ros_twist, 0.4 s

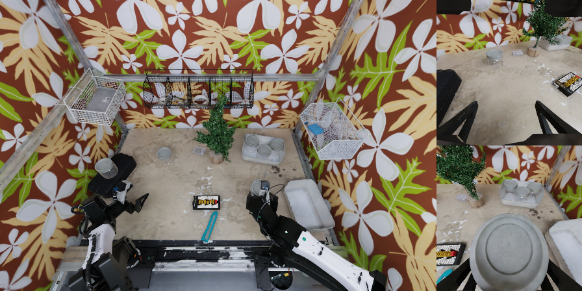R 214 -233 164, 88 -5 -48, -5 -100 1, 76. L 249 310 125, 83 -44 -33, -47 -88 0, 90. Camera -119 -57 906, 63 0 -78, -1 -100 0

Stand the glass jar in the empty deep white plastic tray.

right_twist: {linear: {x: -0.017, y: -0.114, z: 0.004}, angular: {x: -0.01, y: -0.03, z: -0.72}}
right_gripper: {position: 0.060}
left_twist: {linear: {x: 0.012, y: 0.141, z: 0.008}, angular: {x: 0.03, y: -0.04, z: 0.59}}
left_gripper: {position: 0.090}
